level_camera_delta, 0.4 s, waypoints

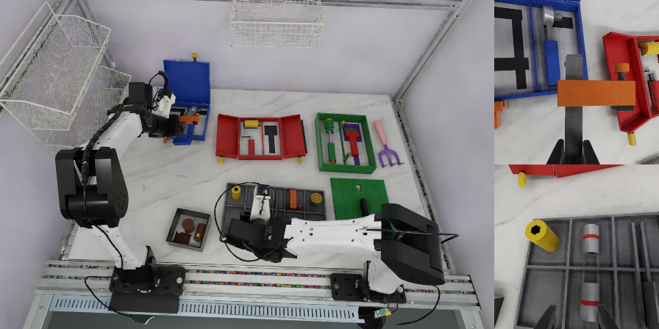R 35 775 288, -11 73 67, 99 16 -2, 32. L -206 731 561, 37 80 47, 93 -33 -17, 14. Camera 853, 2 86 51, 100 -2 0

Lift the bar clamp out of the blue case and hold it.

R506513503498505495501 L456520560506490523486
